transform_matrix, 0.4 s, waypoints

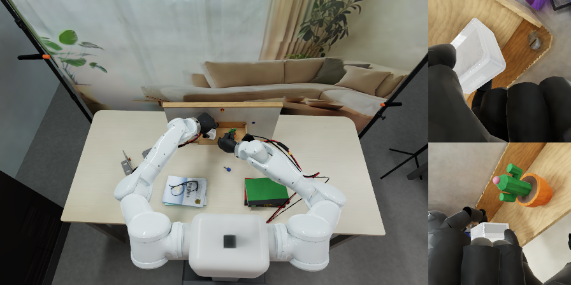R 544 -25 204, 70 -20 -68, -28 -96 0, 75, tips -35 -105 205, -30 -198 198, -20 -127 109, -5 -129 101, 11 -124 92. L 580 80 191, -6 -25 -97, 94 -35 3, 31, tips -27 117 191, -28 156 186, -34 122 110, -15 126 104, -3 128 97. Camera -146 24 1277, 52 2 -85, 1 -100 -2
right matrix: 0.653 -0.278 0.704 0.544 -0.191 -0.961 -0.202 -0.025 0.732 -0.003 -0.681 0.204; gripper: 0.075; thumb: -0.035 -0.105 0.205; index: -0.030 -0.198 0.198; middle: -0.020 -0.127 0.109; ring: -0.005 -0.129 0.101; little: 0.011 -0.124 0.092
left matrix: 0.348 0.935 -0.062 0.580 0.901 -0.353 -0.252 0.080 -0.258 0.032 -0.966 0.191; gripper: 0.031; thumb: -0.027 0.117 0.191; index: -0.028 0.156 0.186; middle: -0.034 0.122 0.110; ring: -0.015 0.126 0.104; little: -0.003 0.128 0.097

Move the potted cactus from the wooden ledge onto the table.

right matrix: 0.654 -0.278 0.704 0.544 -0.192 -0.960 -0.202 -0.025 0.732 -0.003 -0.681 0.204; gripper: 0.074
left matrix: 0.348 0.935 -0.062 0.581 0.901 -0.352 -0.252 0.081 -0.258 0.032 -0.966 0.193; gripper: 0.010; thumb: -0.025 0.120 0.190; index: -0.026 0.154 0.184
